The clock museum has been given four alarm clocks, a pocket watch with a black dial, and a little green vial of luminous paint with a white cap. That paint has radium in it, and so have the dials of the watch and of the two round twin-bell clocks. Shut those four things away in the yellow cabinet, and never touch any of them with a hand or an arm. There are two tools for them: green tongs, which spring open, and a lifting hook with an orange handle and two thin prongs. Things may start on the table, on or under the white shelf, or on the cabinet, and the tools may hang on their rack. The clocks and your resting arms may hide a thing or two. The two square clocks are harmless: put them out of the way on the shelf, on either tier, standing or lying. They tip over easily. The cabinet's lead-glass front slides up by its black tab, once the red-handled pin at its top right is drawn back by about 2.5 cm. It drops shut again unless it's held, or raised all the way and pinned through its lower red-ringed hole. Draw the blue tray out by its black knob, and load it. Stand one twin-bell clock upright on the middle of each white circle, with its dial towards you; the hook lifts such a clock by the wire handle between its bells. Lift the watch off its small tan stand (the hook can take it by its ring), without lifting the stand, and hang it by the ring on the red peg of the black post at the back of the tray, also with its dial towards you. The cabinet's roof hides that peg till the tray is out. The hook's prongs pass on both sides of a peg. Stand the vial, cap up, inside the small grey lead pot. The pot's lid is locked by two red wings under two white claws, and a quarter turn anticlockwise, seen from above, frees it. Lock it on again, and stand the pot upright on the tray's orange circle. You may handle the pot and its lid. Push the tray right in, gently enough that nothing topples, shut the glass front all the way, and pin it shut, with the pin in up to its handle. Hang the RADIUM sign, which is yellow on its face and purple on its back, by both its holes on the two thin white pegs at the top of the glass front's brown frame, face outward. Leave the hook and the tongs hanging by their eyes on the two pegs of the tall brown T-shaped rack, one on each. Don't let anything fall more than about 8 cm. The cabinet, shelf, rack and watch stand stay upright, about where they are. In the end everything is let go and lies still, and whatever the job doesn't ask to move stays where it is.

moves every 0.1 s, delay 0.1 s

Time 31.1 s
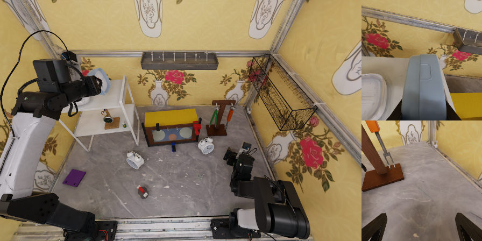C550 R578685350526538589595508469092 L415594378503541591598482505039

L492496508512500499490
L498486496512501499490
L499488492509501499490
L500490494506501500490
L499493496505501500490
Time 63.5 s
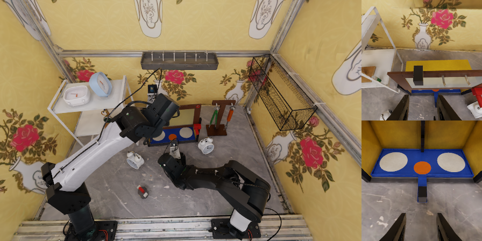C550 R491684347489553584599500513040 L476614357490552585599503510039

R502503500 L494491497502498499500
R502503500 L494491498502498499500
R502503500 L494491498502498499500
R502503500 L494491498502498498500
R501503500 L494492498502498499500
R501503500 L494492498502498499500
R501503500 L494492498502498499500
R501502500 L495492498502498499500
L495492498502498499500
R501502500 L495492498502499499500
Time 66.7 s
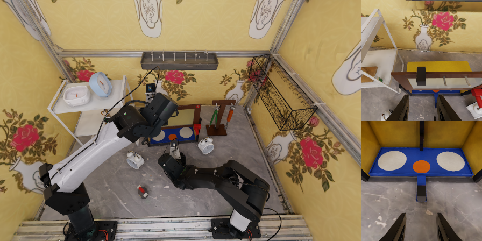C550 R491685347490554584599499512040 L475612356490551585599502511039

R490509526501497504500 L498498499
R492511528501497504500 L498498499
R492509525501497503500 L498498499
R492508522501497503500 L498498500
R492505518501497502500 L498498500
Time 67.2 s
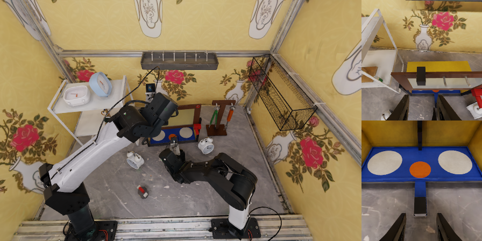C550 R491691356491554583599501511040 L475612356490551585599502511039

R494504515501497502500 L498498500
R495502510501497502500 L499498499
R495500506501497502500 L499498499
R496499502501498501500
R498498500
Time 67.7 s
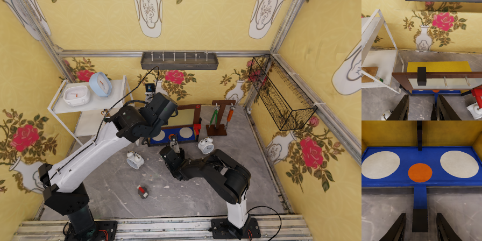C550 R490694359491555583599501511040 L474612356489551585599502511039

R498498500
R498498500
R498498500
R498498500
R498499500
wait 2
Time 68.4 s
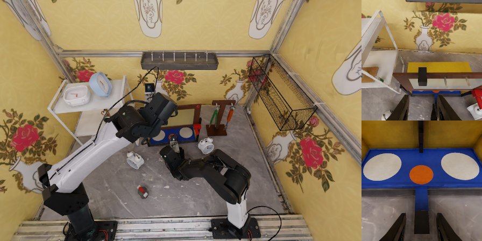C550 R490693360490553584599501511040 L474612356489550586599502511039

R500502498
R501502498
R501503498
R501502498
hold
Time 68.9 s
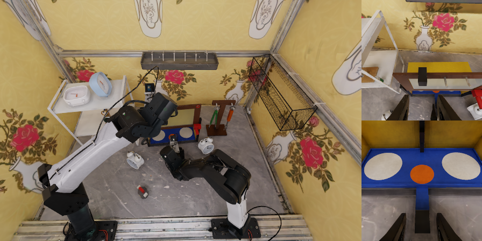C550 R490693360489553584599501512040 L474612356489550586599502511039

hold
R501500499499501500492
R501500499499501500492
R501500499499501500484
R501501499499500500484
R501500499499500500484
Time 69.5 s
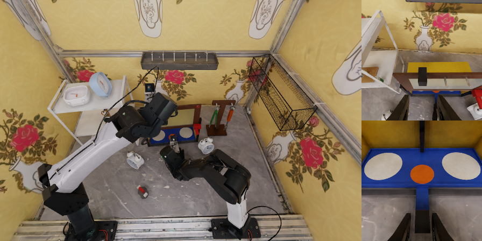C550 R490693360489553584599501512023 L474612356489550586599502511039

R499500499499500500488
R497500499499499501489
R497500499499499501494
R497500499499499501494
R497500499499499501494
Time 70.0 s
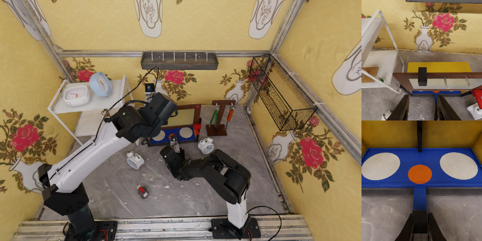C550 R490694360490553584599500511016 L474612356489550586599502511039

R497500499
R498500499
R498500499
R498500499
R498500499
hold
R503497490500502501490
R507495481501503501490
R511497468500503500490
R513499460500504500490
R514500458500504499490
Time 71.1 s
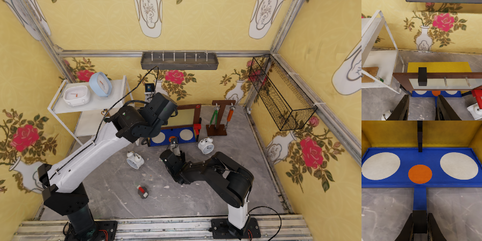C550 R491694354490554584599500512016 L474612356489550586599502511039

R515500459500504499490
R516500459500505498490
R517501459500505498490
R516500460500504498490
R515500461501503498490
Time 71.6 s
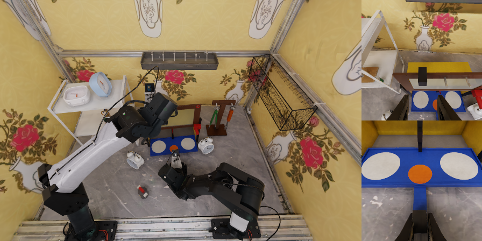C550 R493693338490554584599500512016 L474612356489550586599502511039

R514499468501503498490
R512499474501502498490
R510498482
R508498486501501498490
R508498491
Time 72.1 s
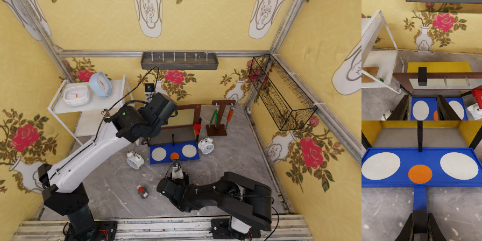C550 R494693327490554584599500512016 L474612356489550586599502511039

R507498494
R504498496501501499490
R500498497500500500490
R500498497
R500498497
R500498497
R500498497
R500498497
R500498497
R500498497
R500498497
R500498497
R501498497
R500498497
R500498497
R500498497
R500498497500500500525
R500498497500500500525
R501498498501500500519
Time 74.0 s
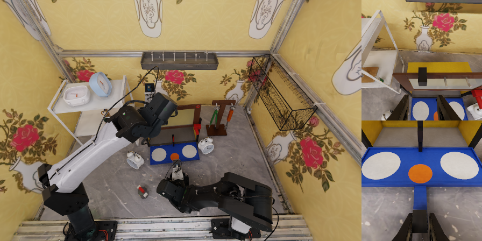C550 R494694326490554583599501512030 L474612356489550586599502511039

R502497501
R503497502
R503498502
R512489492502503495500
R522481482503504491500
R526466479506504496500
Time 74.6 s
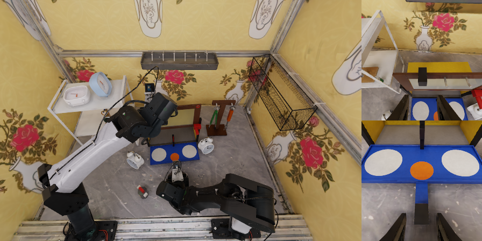C550 R494693323489555583599500513040 L474612356489550586599502511039

R528456484508504502500
R531447512511499503500
R533445534514494501500
R541449551518494499500
R538450554521492501500
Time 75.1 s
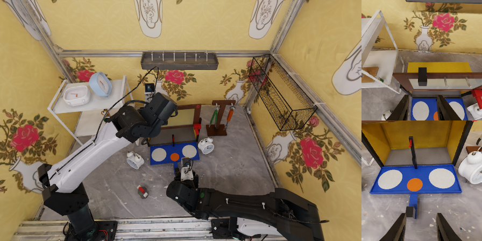C550 R504673323484546587599508514040 L474612356489550586599502511039

R541456553523492501500
R543456553526492501500
R546462553526493499500
R547466553525494497500
R548461554526494496505
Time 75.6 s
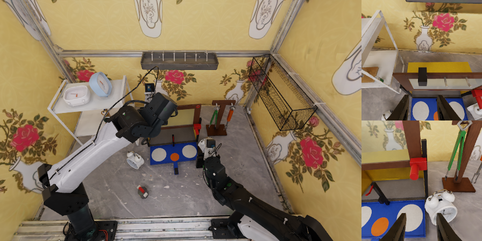C550 R529662345487526596599508511040 L474612356489550586599502511039

R549454554528495496505
R552455552527496496500
R553454553526498496500
R550459548523499497500
R547467542519500498500
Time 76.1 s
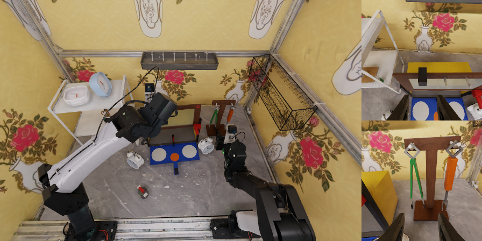C550 R556658367494511599600505506044 L474612356489550586599502511039

R534474529515500497500
R524480520512500497500
R512483510509499497500
R507486505508500497500
R506491502505501497500
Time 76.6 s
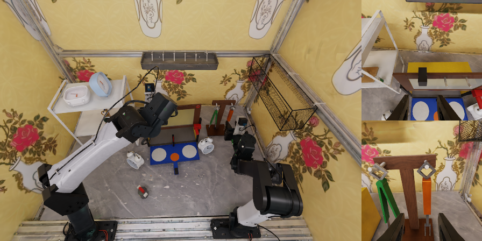C550 R567654377495502600600505505044 L474612356489550586599502511039

R507496501503503498500
R508498501502503498500
R507498501502502498500
R507498501502502498500
R507498501502502498500
R507498501502502498500
R507498501502502498500
R507498501502502498500
R506498501502502498500
R505497501502502498500
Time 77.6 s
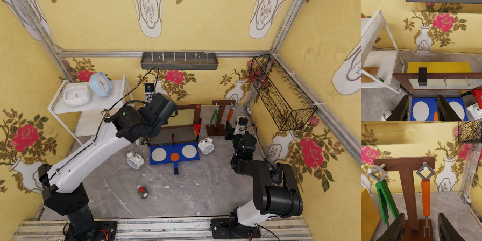C550 R567654377496501600600505504044 L474612356489550586599502511039

R503496501502501498500
R502496501502501498500
R502496501
R502496501
R502496501
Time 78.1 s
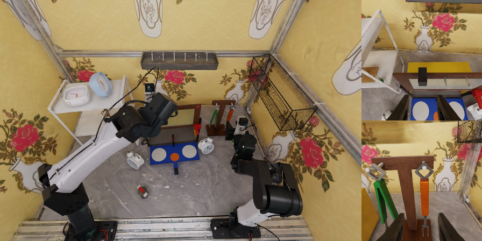C550 R568654377496501600600504504044 L474612356489550586599502511039

R502496501
R502496501
R502497501
R502497501
R501498501
R501498501
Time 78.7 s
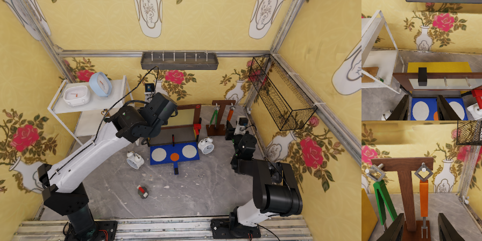C550 R568654377496500600600503504044 L474612356489550586599502511039

hold
hold
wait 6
R504502508497501499500
R507503517494503498500
R505499525494503498500
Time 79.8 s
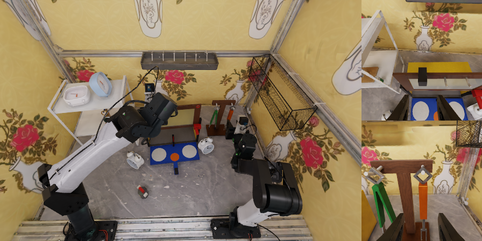C550 R569652379497499600600502503044 L474612356489550586599502511039

R500498528495501498500
R497505526495500499500
R495510523494499500500
R493513518494499500500
R492511515495498501500
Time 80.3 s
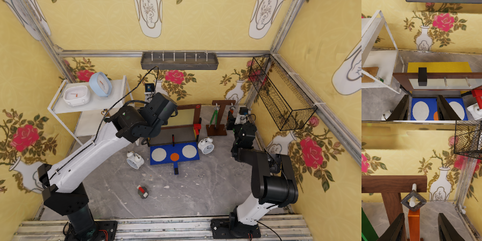C550 R571648389500499600600499500044 L474612356489550586599502511039

R493509509496499500500
R493509505496499501500
R494507501497498501500
R496504499499498501500
R496504499
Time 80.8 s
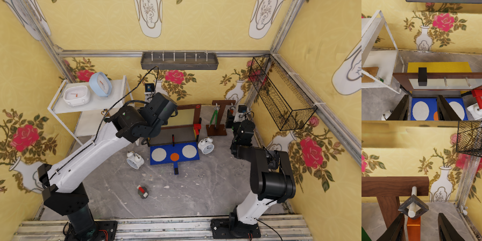C550 R571649392500500600600499500044 L474612356489550586599502511039

R495504499
R494504499499498501500
R494504499499498501500
R494504499499498501500
R494504499499498501500
R494504499499498501500
R496504499
R497504499
R497504499
R497504499
R497504499
R497504499
R497504499
R498504499
R498502500
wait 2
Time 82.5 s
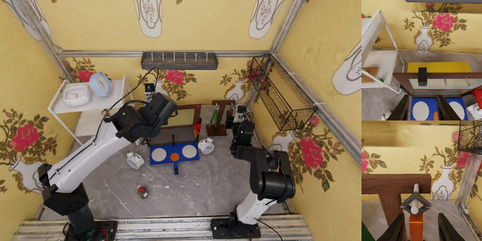C550 R570650392499501600600500501044 L474612356489550586599502511039

hold
R500500500500500501460
R500500500500500501460
R500500500500500500476
R503500500500501500485
R503500500500501500485
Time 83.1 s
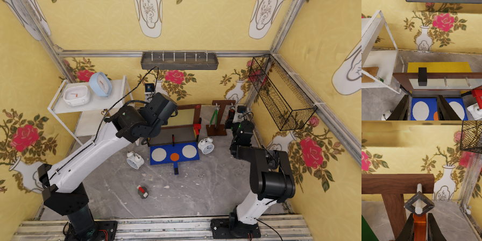C550 R569650392498501600600500502016 L474612356489550586599502511039

R503500500500501500485
R503500500
R503500500
R503500500
R502500500
hold
R500494499
R500488498500500500490
R500485498
R500482497501500500490
R500482498
R500482498
R501486493501500499490
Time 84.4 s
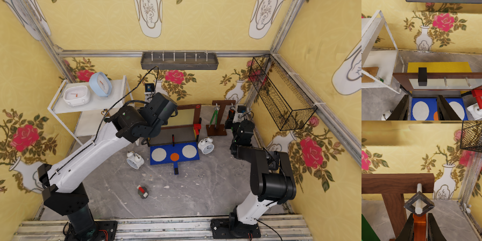C550 R569650392498502600600501502016 L474612356489550586599502511039

R501491489500500500490
R501491485
R500490484
R500490482
R500489481
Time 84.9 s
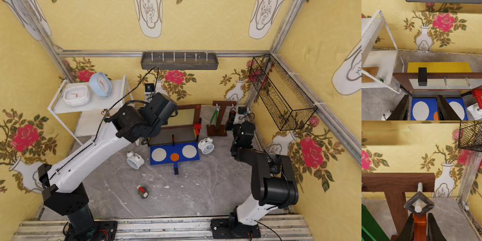C550 R569650388498503600600501501016 L474612356489550586599502511039

R500490478
R501490477
R502490478
R502490480
R502489486
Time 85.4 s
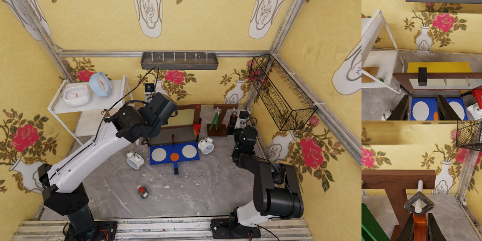C550 R569650381498504600600502502016 L474612356489550586599502511039

R502489492
R503488498503500499490
R504488501503501498490
R504488501503501498490
R503488501503501499490
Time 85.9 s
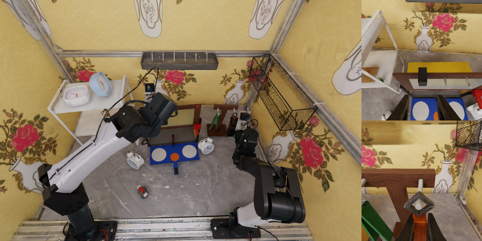C550 R569650379498504600600502502016 L474612356489550586599502511039

R503487501503501499490
R503488501503500499490
R503488501503500498490
R503487501503500498490
R504487501503501499490
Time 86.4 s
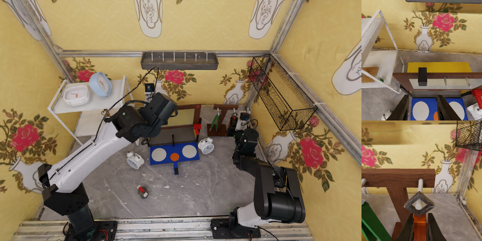C550 R569650379498504600600502502016 L474612356489550586599502511039

R504487501503501499490
R504487501503501499490
R503487501503501498490
R503488501503501499490
R503487501503500499490
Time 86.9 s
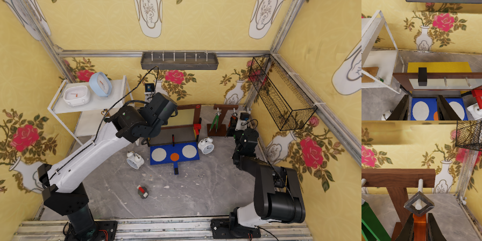C550 R569650379498504600600502502016 L474612356489550586599502511039

R503488501503500499490
R503488501503500499490
R503487501503501498490
R503488501503501498490
R504488501503501499490
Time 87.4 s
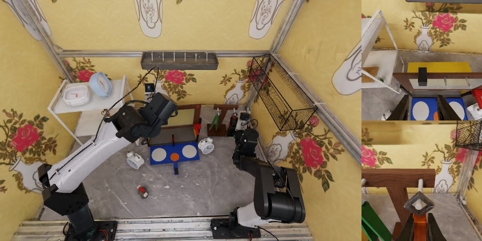C550 R569650379498504600600502502016 L474612356489550586599502511039

R503487501503500499490
R503488501503500499490
R503487501503501499490
R503487501503501498490
R503487501503501498490
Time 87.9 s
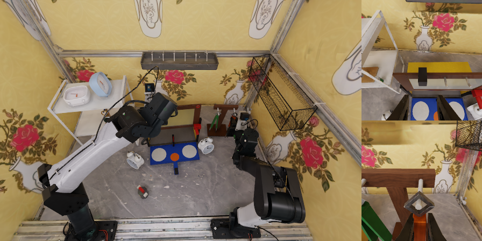C550 R569650379498504600600502502016 L474612356489550586599502511039

R503488501503500499490
R503488501503500499490
R503488501503500499490
R504488501503501498490
R503488501503501498490
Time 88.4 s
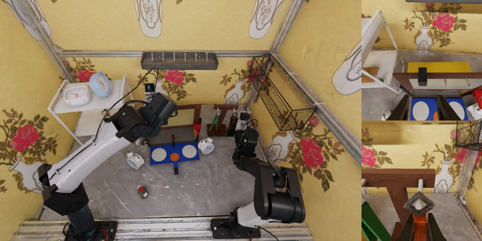C550 R569650379498504600600502502016 L474612356489550586599502511039

R504488501503501499490
R503487501503501499490
R503488501503500499490
R503488501503500498490
R503487501503500498490
R503487501503501499490
R502488504504501499490
R500488508505501500490
R500488511505501499490
R501488513505501499490
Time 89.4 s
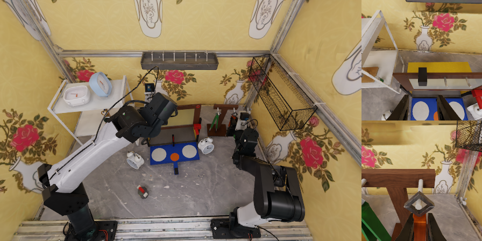C550 R569650380498503600600502502016 L474612356489550586599502511039

R502489513504502498490
R502490513504502498490
R502490512503502498490
R501491512503501498490
R501491511503501498490
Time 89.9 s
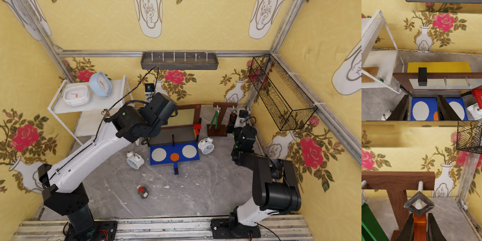C550 R569649385498501600600501502016 L474612356489550586599502511039

R501491511503501498490
R501492510503501498490
R501492509503501498490
R501492508502501498490
R501493507502501498490
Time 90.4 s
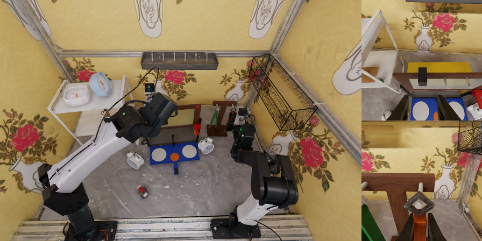C550 R569649388498500600600501502016 L474612356489550586599502511039

R501493505502501498490
R501492504502501498490
R501497501500501499490
R502501500498501500490
R502501500
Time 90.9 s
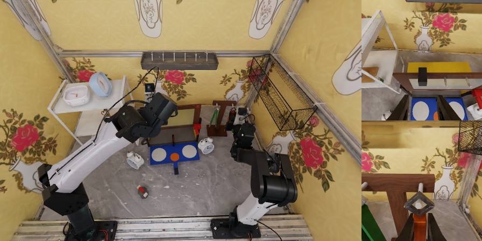C550 R569649389498500600600501502016 L474612356489550586599502511039

hold
hold
hold
hold
hold
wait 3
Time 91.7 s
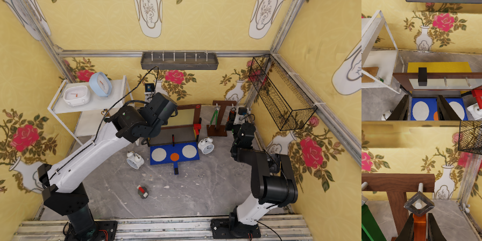C550 R569649389498501600600501502016 L474612356489550586599502511039

hold
hold
hold
R502490498502501499490
R502478496504502498490
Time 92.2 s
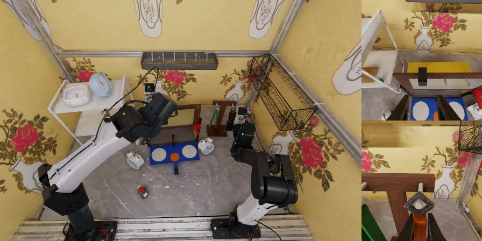C550 R570649389498501600600501502016 L474612356489550586599502511039

R502476495504502498490
R501473495506501498490
R501473497508500498490
R501474498509500499490
R499481499507499500490
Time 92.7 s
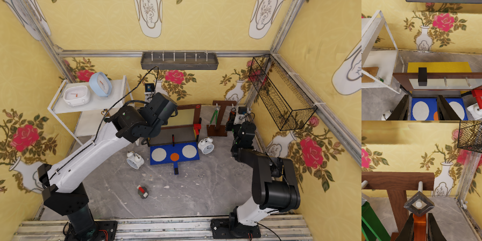C550 R570649388499505600600500501016 L474612356489550586599502511039

R498489500505498500490
R498489500506498500490
R498489500506498500490
R498489500506498500490
R498489500506498500490
R498489500506498500490
R498489500506498500490
R498489500506498500490
R499489500506499500490
R499489499505499500490
R499489499505499500490
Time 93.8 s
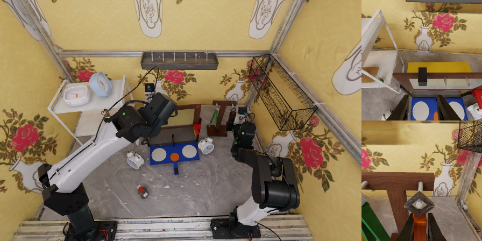C550 R570649388499504600600500501016 L474612356489550586599502511039

R499489499505499500490
R499489499505499500490
R499489499505499500490
R500492498504499500490
R500495496504499499490
R500491495503499499490
R500488493
R500488494
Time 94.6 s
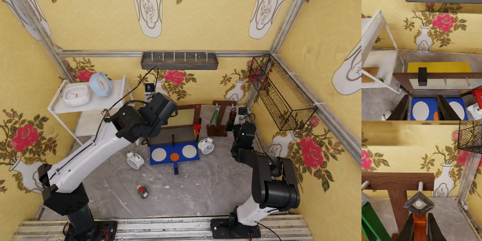C550 R570649387498503600600501502016 L474612356489550586599502511039

R500488494
R500490497
R500491499
R500491499
R500491499
R500491499
R500491499
R500491499
R500491499
R500491499
R500492499
R500492499
R500492500
R500493500
R499493500
R499493500
R500493500
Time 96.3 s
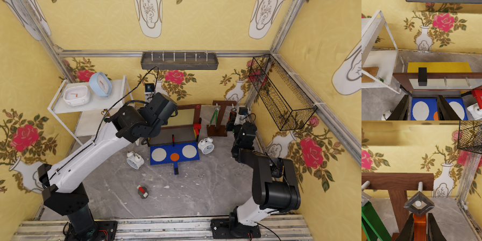C550 R570649387498504600600501502016 L474612356489550586599502511039

R500493500
R499493500
R499493500
R500493500
R499487497504500500490
R499482494507500499490
R500484493504501500490
R502490494502502500490
R502493496
R501498498
R500501500
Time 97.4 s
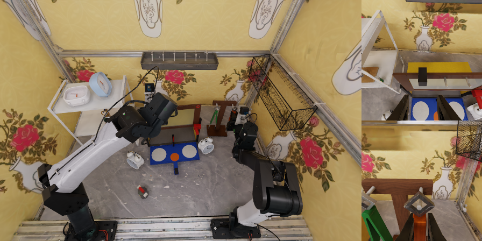C550 R570645385498502600600500502016 L474612356489550586599502511039

R499502502500499500490
R499502502
R499502502
R499502502
R499502502
R499502502
R499502502
R499502502
R499502502
R500501502
hold
R499497501
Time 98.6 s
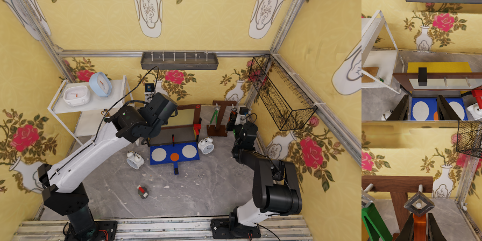C550 R570647386498503600600501502016 L474612356489550586599502511039

R499496500
R499496500
R499491496504500500490
R499487491506500499490
R500491489504500499490
R500495487501501500490
R500491488
R500488489502500500490
